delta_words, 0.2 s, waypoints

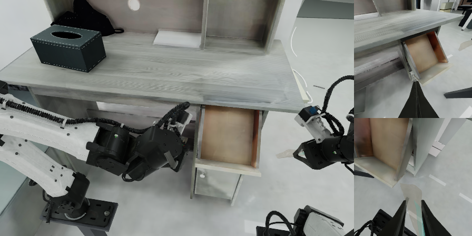R 344 506 383, -23 82 52, 92 1 39, 28. L 18 474 401, 55 41 73, 79 4 -62, 0. Camera 793, 0 70 72, 100 0 0

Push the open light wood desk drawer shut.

R close 5 L right 14 down 29 near 11 tipaway 3 ccw 4 tipright 3
